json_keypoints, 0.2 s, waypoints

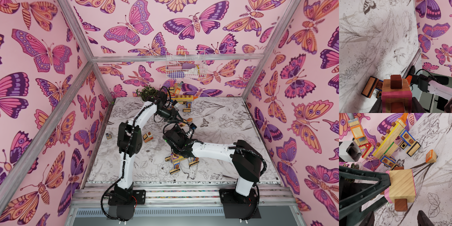R 344 8 172, 93 -7 -37, -33 -65 -69, 49. L 384 0 184, -18 -83 -52, -24 -47 85, 31. Camera -121 59 908, 62 1 -79, -1 -100 -2
{"right": {"points": [232.7, 16.7, 216.3, 355.1, 30.0, 195.7, 332.7, -14.6, 148.4]}, "left": {"points": [406.5, 99.6, 246.4, 378.2, -12.5, 205.4, 390.6, 11.6, 162.4]}}

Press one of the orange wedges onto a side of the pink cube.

{"right": {"points": [231.6, 12.4, 211.2, 353.8, 24.7, 188.1, 330.4, -22.8, 143.3]}, "left": {"points": [405.6, 99.8, 242.7, 379.7, -3.5, 186.5, 384.6, 6.3, 169.7]}}
